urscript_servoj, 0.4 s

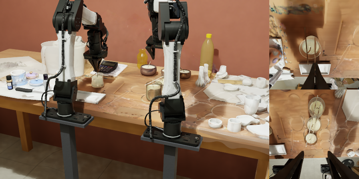R joints 27 99 98 -78 7 29, 322 -75 204, 22 -2 -97, -5 -100 1, 60. L joints 6 102 79 -63 0 4, 341 253 103, 8 0 -100, 2 -100 0, 2. Camera -957 -442 602, 86 33 -38, 36 -93 0
servoj([0.4791, 1.7220, 1.7054, -1.3582, 0.1189, 0.5144]) # right
rq_move(93) # right
servoj([0.0987, 1.7741, 1.3779, -1.0931, 0.0056, 0.0780]) # left
rq_move(250) # left

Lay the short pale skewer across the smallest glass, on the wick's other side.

rq_move(94) # right
servoj([0.1048, 1.7823, 1.3091, -1.0098, -0.0014, 0.0851]) # left
rq_move(255) # left
